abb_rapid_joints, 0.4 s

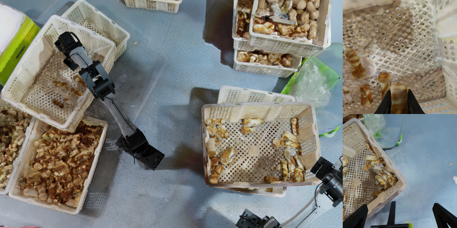R joints -13 77 98 -84 -5 -11, 279 -362 679, 46 -2 -89, -3 -100 1, 94. L joints 69 144 110 -39 -5 -15, 184 817 328, 2 30 -95, 100 -10 -1, 23. Camera -241 -17 2209, 24 16 -96, 56 -83 0
T_ROB_R: MoveAbsJ [-13.4,77.5,98.0,-83.5,-4.9,-10.9], vmax, fine, tool0;
T_ROB_R: g_MoveTo 94.4;
T_ROB_L: MoveAbsJ [68.7,144.2,109.6,-38.8,-4.9,-15.3], vmax, fine, tool0;
T_ROB_L: g_MoveTo 23.2;

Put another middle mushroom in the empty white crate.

T_ROB_R: g_MoveTo 94.6;
T_ROB_L: MoveAbsJ [70.2,157.6,123.0,-36.5,-6.4,-18.8], vmax, fine, tool0;
T_ROB_L: g_MoveTo 20.6;
